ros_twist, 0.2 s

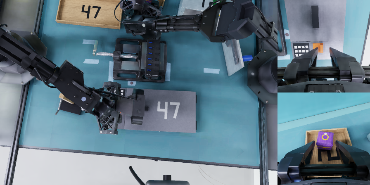R 276 15 30, 83 -24 -51, -28 -96 -1, 50. L -175 77 75, 0 -27 -96, -100 -2 1, 25. Camera -250 14 790, 20 1 -98, 8 -100 1

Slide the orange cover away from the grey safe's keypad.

right_twist: {linear: {x: -0.014, y: 0.000, z: 0.125}, angular: {x: 0.00, y: 0.00, z: 0.00}}
right_gripper: {position: 0.050}
left_twist: {linear: {x: -0.030, y: -0.007, z: -0.024}, angular: {x: 0.00, y: 0.00, z: -0.02}}
left_gripper: {position: 0.024}
